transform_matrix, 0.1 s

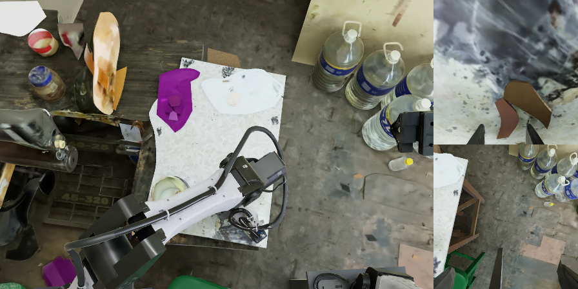R 273 -354 330, 47 -2 -88, -1 -100 1, 92. L 227 -21 30, 8 11 -99, -55 83 5, 35. Camera 51 3 915, 34 -1 -94, -5 -100 -1
right matrix: 0.880 -0.010 0.475 0.273 -0.003 -1.000 -0.015 -0.354 0.475 0.012 -0.880 0.330; gripper: 0.092
left matrix: -0.831 -0.550 0.081 0.227 -0.541 0.834 0.111 -0.021 -0.129 0.049 -0.990 0.030; gripper: 0.035

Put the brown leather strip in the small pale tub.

right matrix: 0.880 -0.009 0.476 0.273 -0.002 -1.000 -0.015 -0.354 0.476 0.012 -0.879 0.330
left matrix: -0.846 -0.528 0.071 0.225 -0.520 0.847 0.112 -0.019 -0.119 0.058 -0.991 0.022; gripper: 0.036
